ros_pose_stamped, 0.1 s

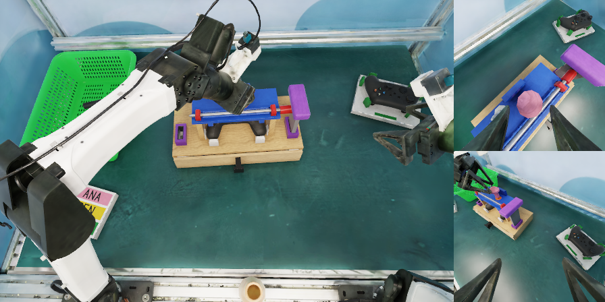R 306 -292 241, 64 51 -58, 62 -79 0, 91. L 419 8 205, 48 -42 -77, -67 -74 -1, 59. Camera 2 6 708, 47 5 -88, 2 -100 -5
right_pose: {position: {x: 0.3065, y: -0.2924, z: 0.2414}, orientation: {x: -0.839, y: -0.291, z: -0.435, w: 0.151}}
right_gripper: {position: 0.0906}
left_pose: {position: {x: 0.4190, y: 0.0078, z: 0.2053}, orientation: {x: 0.877, y: -0.338, z: 0.320, w: 0.119}}
left_gripper: {position: 0.0593}

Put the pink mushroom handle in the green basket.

right_pose: {position: {x: 0.3065, y: -0.2925, z: 0.2412}, orientation: {x: -0.839, y: -0.291, z: -0.434, w: 0.151}}
left_pose: {position: {x: 0.4253, y: 0.0038, z: 0.1946}, orientation: {x: 0.877, y: -0.335, z: 0.324, w: 0.120}}
left_gripper: {position: 0.0589}
